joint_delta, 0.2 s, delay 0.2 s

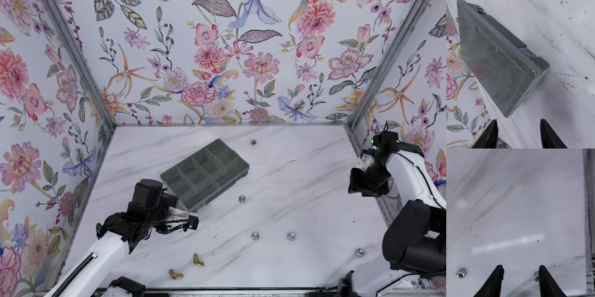R joints -18 93 78 -67 -2 -3, 303 -396 138, 13 0 -99, -26 -97 -3, 40. L joints -20 54 36 -29 2 91, 261 199 138, 62 -27 -73, -68 27 -68, 47. Camera -124 40 870, 64 0 -76, -1 -100 -1

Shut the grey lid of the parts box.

done
